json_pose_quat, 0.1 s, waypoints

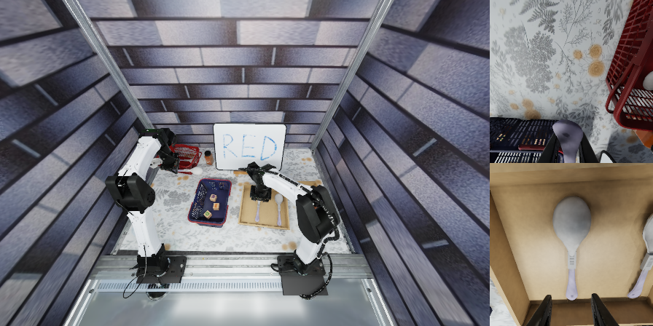R 280 -138 85, 0 0 -100, -15 -99 0, 40. L 414 312 170, 1 0 -100, 100 0 1, 21. Camera -50 -58 799, 63 0 -77, -1 -100 0
{"right": {"position": [0.280, -0.138, 0.085], "rotation": [0.002, -0.997, 0.074, 0.002], "gripper": 0.040}, "left": {"position": [0.414, 0.312, 0.170], "rotation": [0.003, 0.706, 0.709, 0.001], "gripper": 0.021}}

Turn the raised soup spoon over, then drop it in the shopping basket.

{"right": {"rotation": [-0.001, -0.997, 0.075, 0.004]}, "left": {"position": [0.424, 0.317, 0.170], "rotation": [0.007, 0.701, 0.713, 0.003], "gripper": 0.000}}
